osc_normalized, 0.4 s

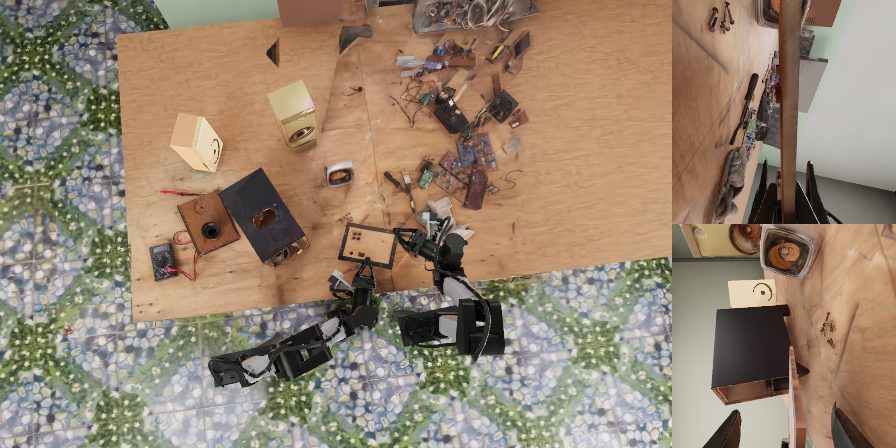R 314 -236 114, 66 71 -23, -16 -17 -97, 53. L 247 -128 99, 93 -36 -7, 14 18 97, 7. Camera 157 -2 1307, 19 -4 -98, -20 -98 0

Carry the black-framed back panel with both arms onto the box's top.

[0.001, 0.000, 0.004, -0.005, -0.001, -0.002, 0.20, 0.000, 0.000, 0.000, 0.000, 0.000, 0.000, 1.00]
